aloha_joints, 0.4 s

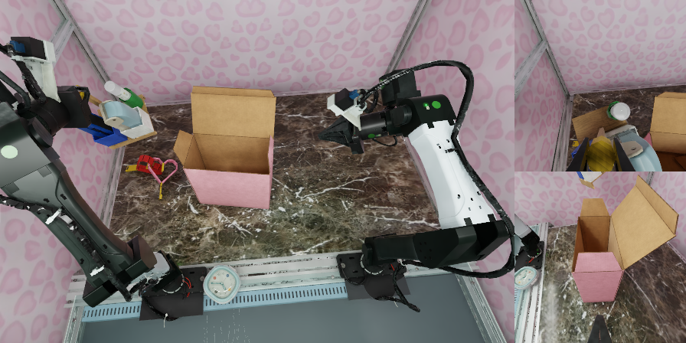R joints 4 74 88 -73 -57 -55, 243 -143 342, 21 86 -46, 97 -24 0, 0. L joints 33 77 126 -76 34 17, 276 366 502, 93 -7 -37, -8 -100 -2, 21. Camera -164 39 869, 52 -2 -85, -8 -100 -3
[0.572, 1.341, 2.202, -1.319, 0.591, 0.289, 0.23, 0.077, 1.283, 1.529, -1.282, -0.996, -0.968, 0.00]

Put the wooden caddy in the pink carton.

[0.571, 1.415, 2.444, -1.600, 0.888, 0.511, 0.00, 0.077, 1.283, 1.529, -1.282, -0.996, -0.968, 0.00]
